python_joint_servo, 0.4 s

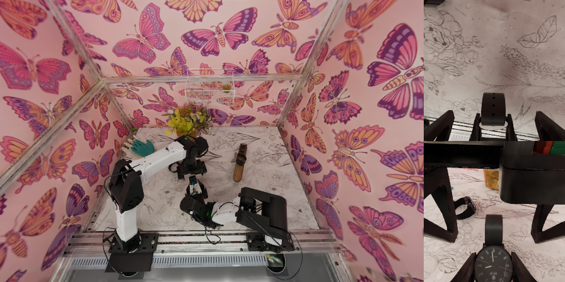R joints 73 107 43 31 54 27, 243 44 97, 91 25 -33, 26 -96 1, 40. L joints -42 117 100 -77 3 -57, 274 51 115, -8 -1 -100, 27 -96 -2, 94. Camera -53 -51 798, 64 0 -77, -1 -100 -1
right.servo_j([1.281, 1.867, 0.751, 0.538, 0.937, 0.467])
right.gripper.move(0.040)
left.servo_j([-0.734, 2.035, 1.738, -1.336, 0.050, -0.992])
left.gripper.move(0.094)

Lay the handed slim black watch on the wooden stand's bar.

right.servo_j([1.351, 1.823, 0.706, 0.475, 0.999, 0.539])
right.gripper.move(0.031)
left.servo_j([-0.712, 2.058, 1.835, -1.410, 0.049, -0.968])
left.gripper.move(0.095)
